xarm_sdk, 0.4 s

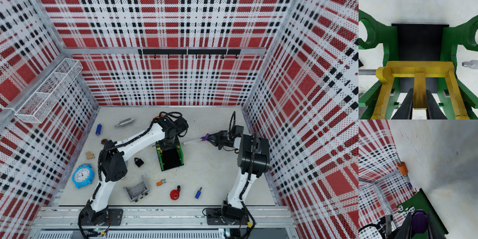R 416 -258 59, 46 80 -37, -47 -14 -87, 20. L 320 -14 121, 23 7 -97, 30 -95 0, 16. Camera -124 -71 879, 65 0 -76, 0 -100 0
right.set_servo_cartesian([416.5, -257.7, 59.1, -113.1, 18.2, -37.7])
right.set_gripper_position(180)
left.set_servo_cartesian([320.5, -13.5, 120.7, 179.9, -13.7, 17.5])
left.set_gripper_position(145)

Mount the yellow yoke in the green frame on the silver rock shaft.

right.set_servo_cartesian([416.2, -257.6, 59.1, -113.2, 18.3, -37.7])
right.set_gripper_position(0)
left.set_servo_cartesian([324.4, -14.2, 111.8, 179.7, -8.3, 17.0])
left.set_gripper_position(0)
